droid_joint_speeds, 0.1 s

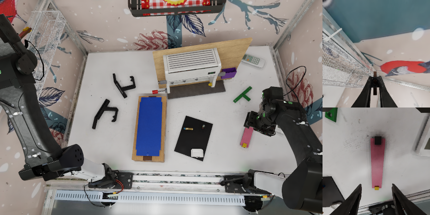R joints -7 80 54 -60 1 16, 233 -337 73, 5 -1 -100, -40 -92 -1, 62. L joints 19 96 130 -62 -42 -102, 338 534 467, 40 84 -35, 28 25 93, 16. Camera 0 5 853, 39 8 -92, 3 -100 -8

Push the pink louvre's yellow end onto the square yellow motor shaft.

[-0.01, 0.04, -0.08, 0.12, 0.00, 0.00, 0.34, 0.01, 0.01, 0.01, 0.00, 0.01, 0.01, 0.90]
